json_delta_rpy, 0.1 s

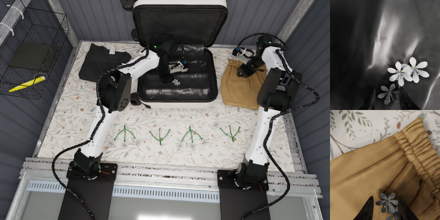R 533 -358 39, 27 19 -94, 71 -71 6, 34. L 467 15 42, 21 -23 -95, -92 -37 -11, 34. Camera -144 1 862, 47 2 -88, 6 -100 0

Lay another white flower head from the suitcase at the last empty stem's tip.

{"left": {"position": {"x": -1.4, "y": 1.2, "z": -3.7}, "rotation": {"roll": 0.4, "pitch": 0.6, "yaw": 0.0}, "grip": 0.36}}
